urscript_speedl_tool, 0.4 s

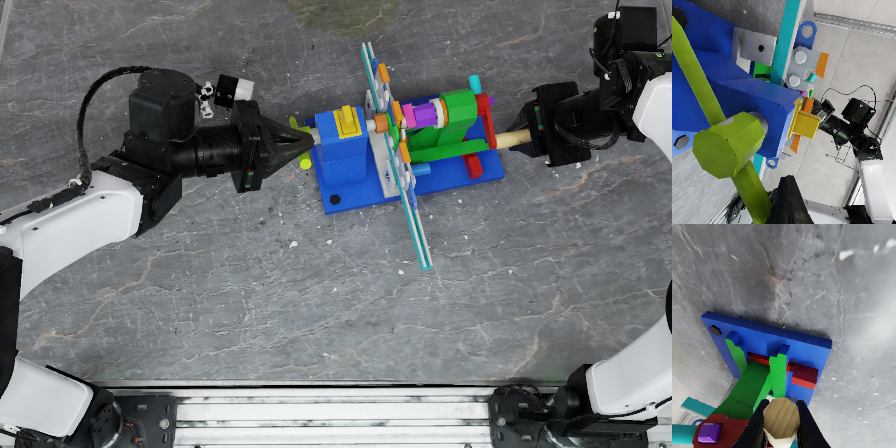R 262 726 372, -39 89 22, 21 32 -93, 20. L -34 666 335, 90 33 27, 25 -92 30, 0. Camera 815, 1 95 32, 100 -1 0

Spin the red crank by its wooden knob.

speedl(in_tool([-0.016, -0.096, -0.058, -0.02, -0.01, -0.01]), a=5) # right
rq_move(212) # right
speedl(in_tool([-0.007, -0.011, 0.002, 0.00, 0.00, 0.00]), a=5) # left
rq_move(255) # left
